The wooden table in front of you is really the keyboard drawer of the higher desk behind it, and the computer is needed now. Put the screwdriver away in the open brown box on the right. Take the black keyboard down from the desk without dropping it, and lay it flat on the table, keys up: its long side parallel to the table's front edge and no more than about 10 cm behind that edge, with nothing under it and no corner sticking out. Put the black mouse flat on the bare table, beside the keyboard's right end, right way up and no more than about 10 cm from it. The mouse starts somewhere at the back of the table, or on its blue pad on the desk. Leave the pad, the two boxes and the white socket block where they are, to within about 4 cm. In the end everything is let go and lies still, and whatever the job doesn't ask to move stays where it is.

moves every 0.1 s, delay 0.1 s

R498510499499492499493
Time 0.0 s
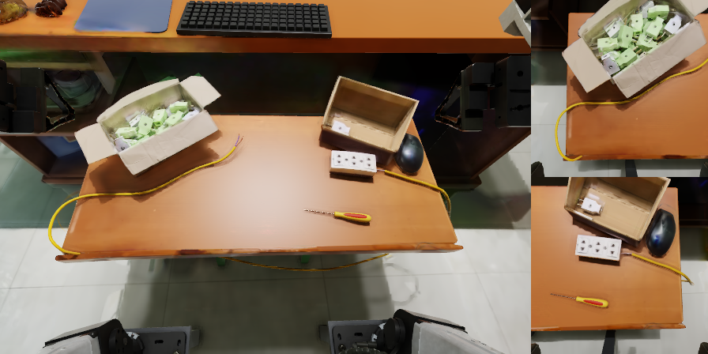C561 R578568309497588547600502502093 L439567305501586551600497502094

R495520497498484498493
R492528495497477497489
R490526495498473498493
R488523497500471498489
R488523498501470498493
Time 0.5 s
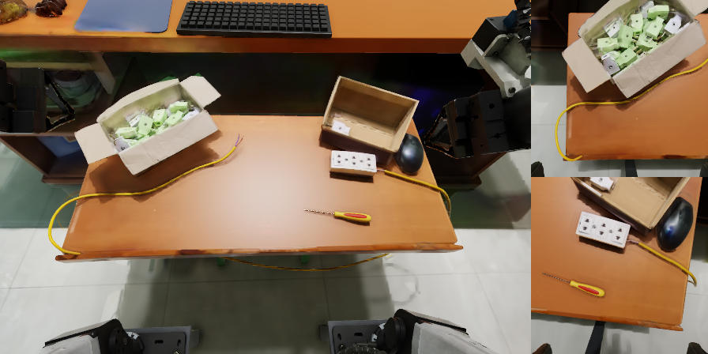C561 R577579307492592539598500520078 L439567305501586551600497502094

R487524497501469498489
R487523496501469499493
R487523496501469499490
R487523496500469499493
R488524496500469499489
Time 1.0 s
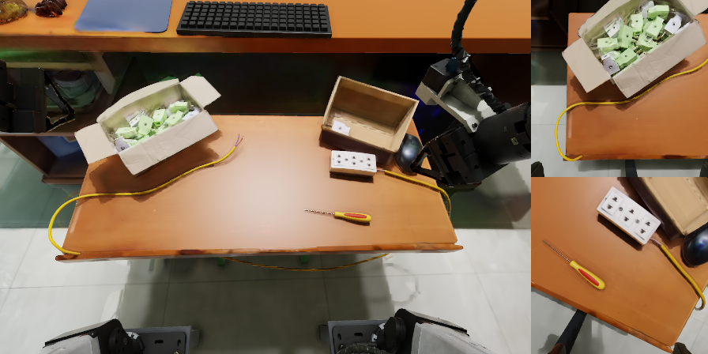C561 R574591306482594529583498555060 L439567305501586551600497502094

R488525497499469499493
R488529496498469500491
R487532496497469500494
R486537494497471500500
R486540494498473500500
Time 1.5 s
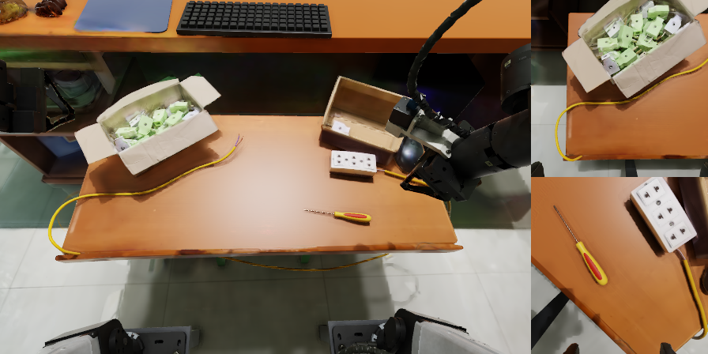C561 R573602305478596520563498578048 L439567305501586551600497502094

R486535495498477501500
R487535497499478501500
R488533498499479501500
R488533496498480501500
R490521497499485501500
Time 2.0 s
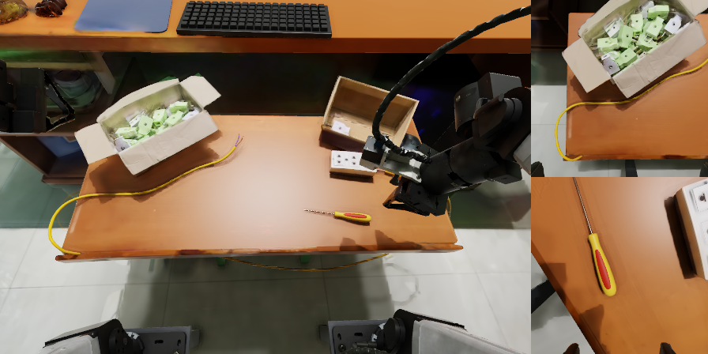C561 R570617304476597511541500591048 L439567305501586551600497502094

R492517497499487501500
R493515497499488501500
R493517494497489501500
R493517493496490501500
R493514493497491501500
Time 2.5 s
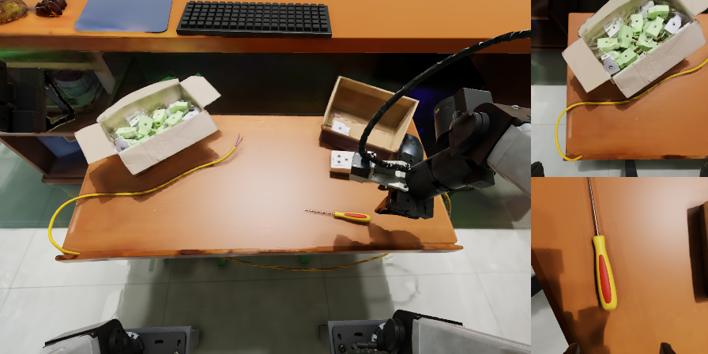C561 R568625305476597507527500596048 L439567305501586551600497502094

R494512493497492501500
R494511492496493501500
R494511492496493501500
R494511492496493501500
R495508491496494501500
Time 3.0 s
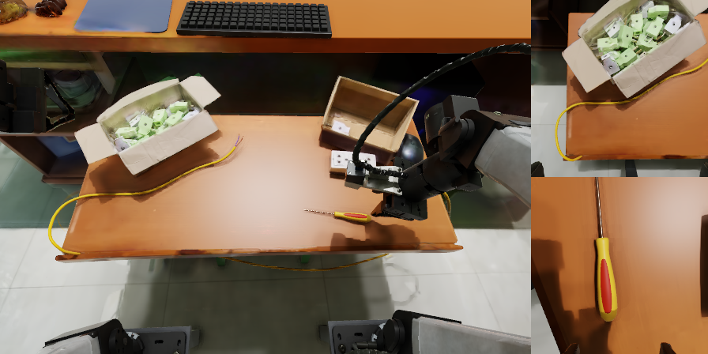C561 R567629305476597506521499598048 L439567305501586551600497502094

R495505492496496501500
R496503492496497501500
R495503491496498501500
R496503491496498501500
R495503490495498501500
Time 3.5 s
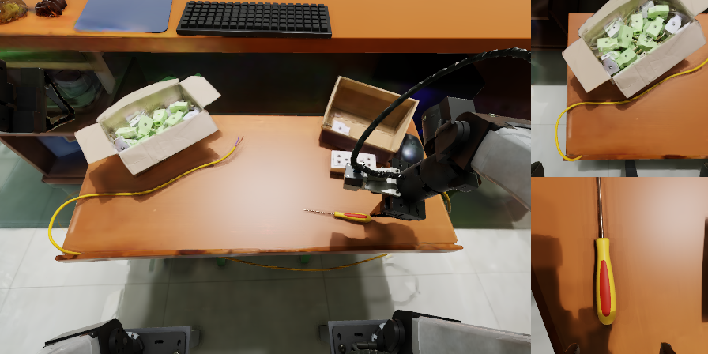C561 R567629305476597506519499598048 L439567305501586551600497502094

R496502491496498501500
R497502492496499501500
R498501494497499501500
R499500496
R499500498
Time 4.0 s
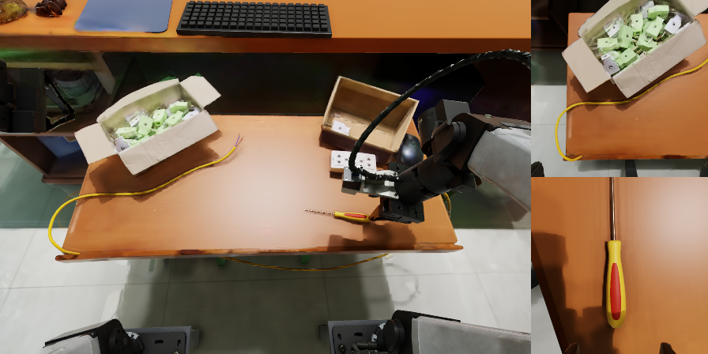C561 R566630303476597502517502598048 L439567305501586551600497502094

hold
hold
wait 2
R496511501
R492521502
R492522503
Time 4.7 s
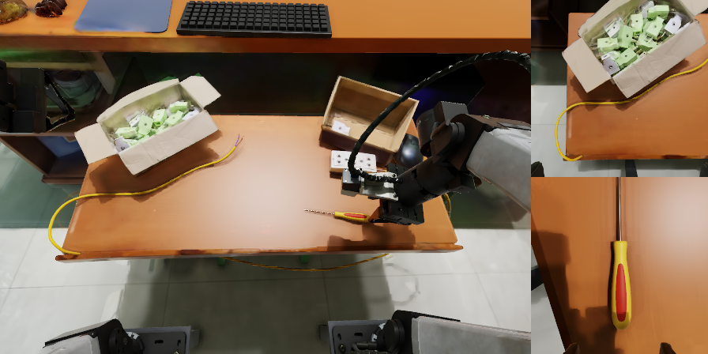C561 R566631302475597500516504599048 L439567305501586551600497502094

R493521507502500500500
R495517511504501500500
R495516510504501500500
R496515509503502500500
R497510509504502500500
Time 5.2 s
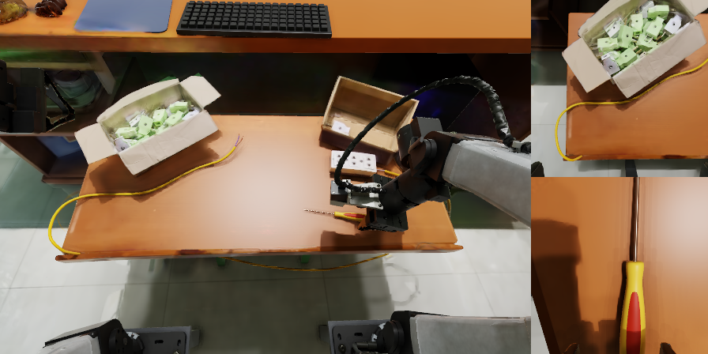C561 R562640301475597498513506599048 L439567305501586551600497502094

R498509509504502500500
R498508507503502500500
R497509507502502500500
R497510506
R497509506502502500500
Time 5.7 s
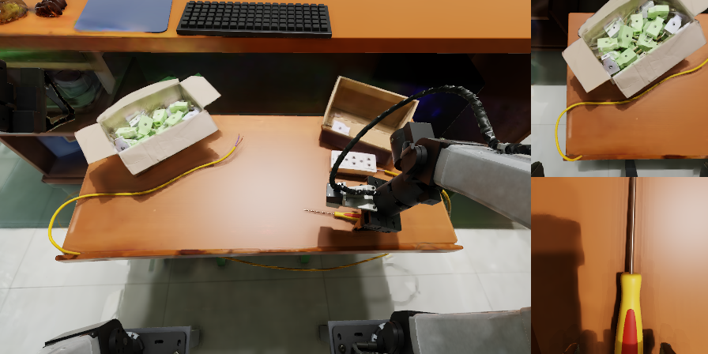C561 R561644302475597499513505599048 L439567305501586551600497502094

R499506506503502500500
R500503506503502500500
R500501506502502500500
R500501505502502500500
R500501504
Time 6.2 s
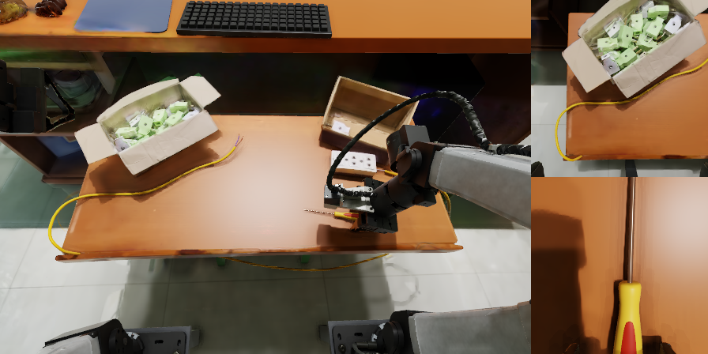C561 R561645302475597499513504599048 L439567305501586551600497502094

R500501504
R500501503
R500500502
hold
hold
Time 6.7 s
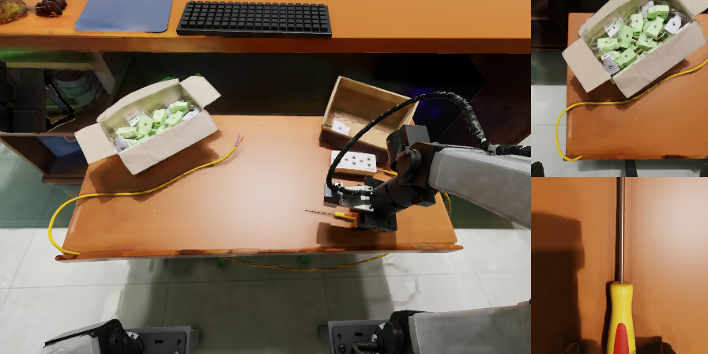C561 R561645303476597501515503599048 L439567305501586551600497502094

hold
hold
R500500500500500501460
R500500500500500501460
R500500500500500501471
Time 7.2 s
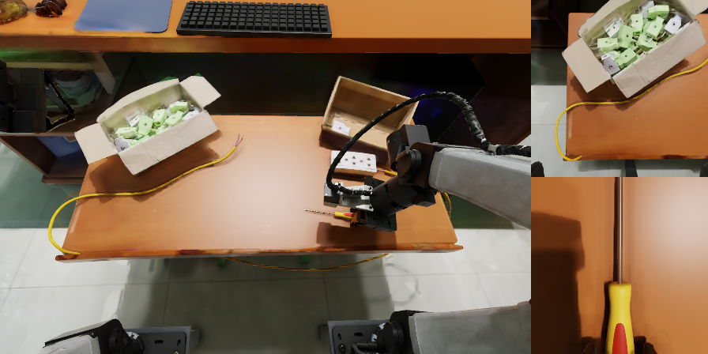C561 R561645303476597501515503599016 L439567305501586551600497502094

R499500500500500500484
R499500500500500500484
R500500500500500501484
hold
hold
hold
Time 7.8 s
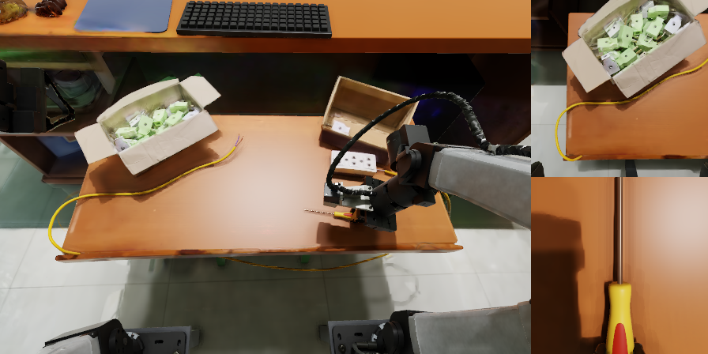C561 R561645303475597501515503599016 L439567305501586551600497502094

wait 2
R502477505502501499490
R503454511504502498490
R508438527508504497490
R513432541511506496490
R517450540510508496490
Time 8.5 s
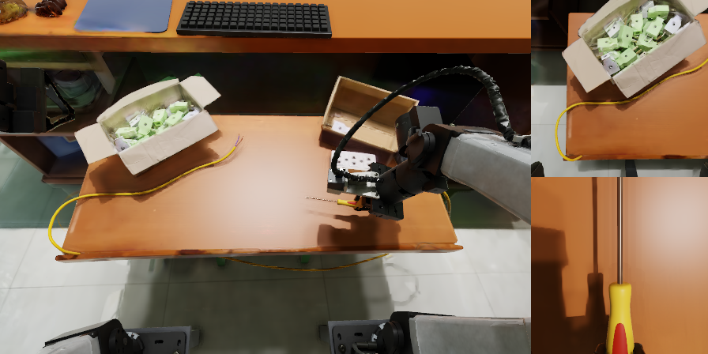C561 R561633310475597508516496599016 L439567305501586551600497502094

R519468535508509495490
R519481533507509495490
R516488526505507495490
R517486533507507495490
R519484540510508494490
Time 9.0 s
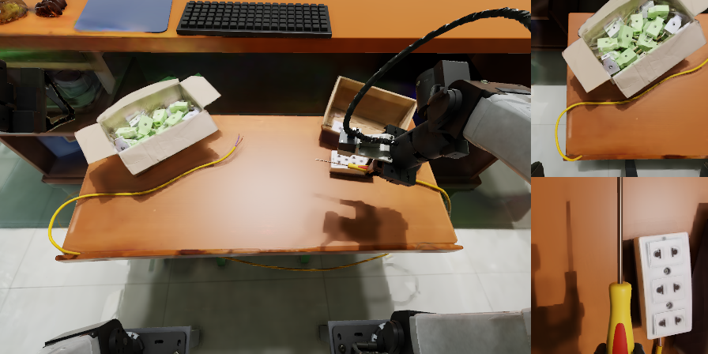C561 R566623323478596519523486596016 L439567305501586551600497502094

R522481549513509493490
R519484540511508494490
R520484542512508494490
R521485545513509494490
R523484552516510493490
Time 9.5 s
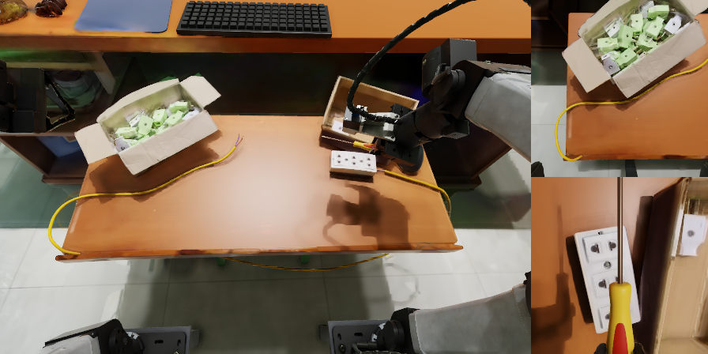C561 R570620336483594529528476593016 L439567305501586551600497502094

R520485543514509494490
R521488545513508494490
R522491549512508494490
R524495556512508494490
R521494544510507495490
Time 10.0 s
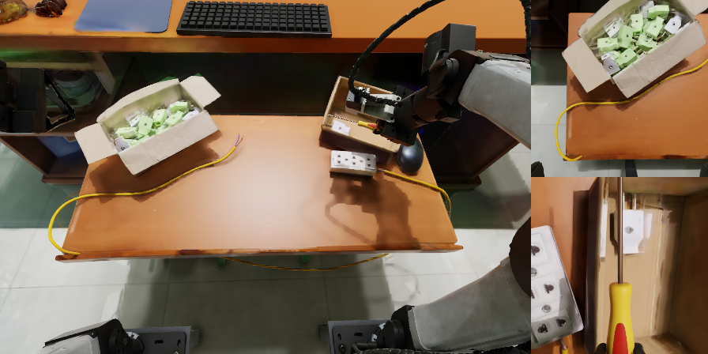C561 R574620350488591539533467588016 L439567305501586551600497502094

R519503538510506495490
R518511534510506495490
R517514533510505496490
R515520526508505496490
R513519518507504496490
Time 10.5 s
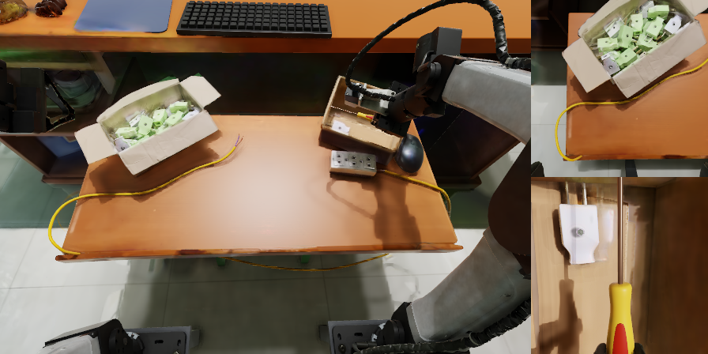C561 R577627360490589545535461585016 L439567305501586551600497502094

R511521511505504496490
R510517511505504497490
R510508512505504497490
R510505513506504497490
R509504511505504497490
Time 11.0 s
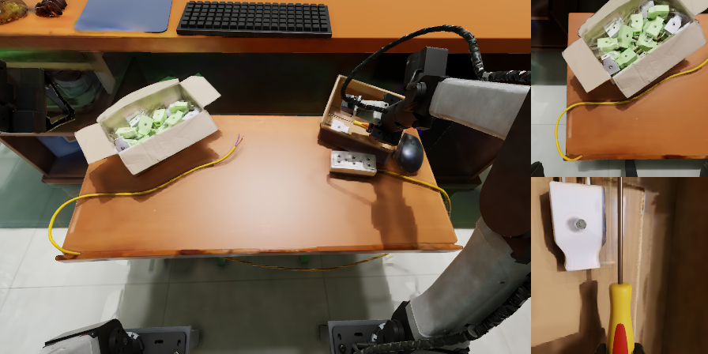C561 R577635360491589545535461585016 L439567305501586551600497502094

R509505509504504497490
R509506509504503497490
R509507508504503497490
R509507508504503497490
R509504508503503497490
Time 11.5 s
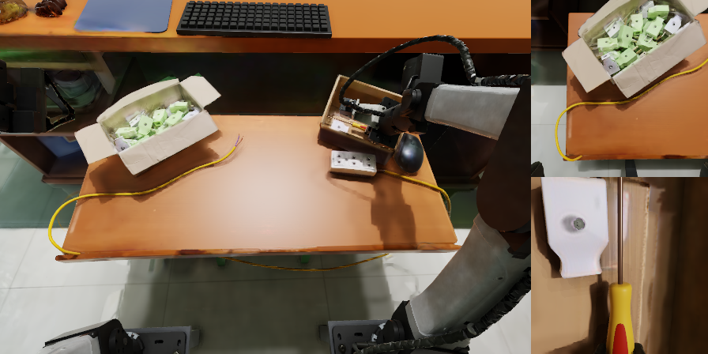C561 R578639360491588546535460585016 L439567305501586551600497502094

R509501509504503497490
R509498508504503497490
R509497508504503497490
R509497507503503497490
R509496507503503497490
